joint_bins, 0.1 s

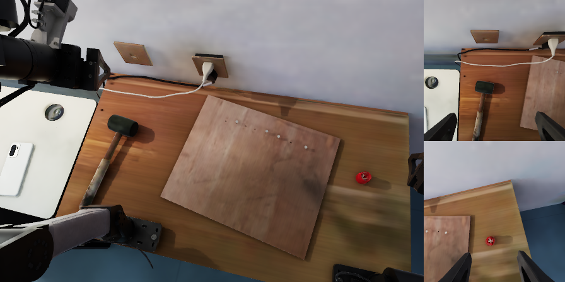R joints 0 49 52 -54 1 12, 243 -308 213, 63 0 -78, -16 -98 -13, 56. L joints 12 77 100 -84 7 10, 279 354 324, 49 0 -87, 1 -100 0, 92. Camera 46 12 738, 31 16 -94, 21 -97 -10

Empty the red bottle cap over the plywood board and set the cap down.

141 121 114 137 141 140 156 128 128 128 128 128 128 255
